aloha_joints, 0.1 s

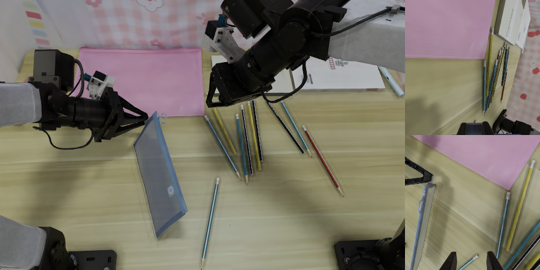R joints 44 100 85 -49 -14 20, 277 11 158, 13 47 -88, 48 -80 -36, 31. L joints -1 89 40 -16 52 -32, 293 172 76, 24 -79 -57, 19 -54 82, 16. Camera -52 59 596, 50 -3 -87, -4 -100 1
[-0.024, 1.560, 0.693, -0.281, 0.899, -0.554, 0.17, 0.763, 1.754, 1.478, -0.857, -0.249, 0.342, 0.32]

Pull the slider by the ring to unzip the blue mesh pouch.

[0.002, 1.527, 0.674, -0.204, 0.971, -0.582, 0.00, 0.783, 1.797, 1.530, -0.842, -0.277, 0.352, 0.32]
